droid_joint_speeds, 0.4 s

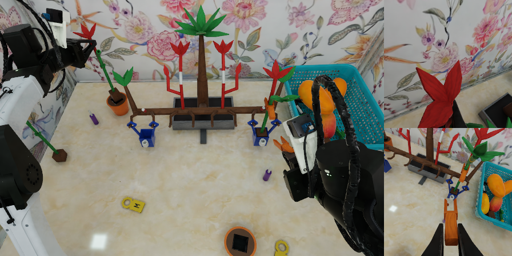R joints 41 51 55 -40 23 2, 255 -171 267, 82 19 -54, 35 -92 21, 13. L joints 15 124 111 -2 44 1, 615 345 293, 85 -50 -18, -48 -87 16, 9. Camera -2 -1 710, 59 7 -80, 4 -100 -5

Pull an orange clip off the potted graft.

[0.00, 0.00, 0.00, 0.00, 0.00, 0.00, 1.00, 0.00, -0.09, -0.18, 0.12, -0.07, -0.04, 1.00]
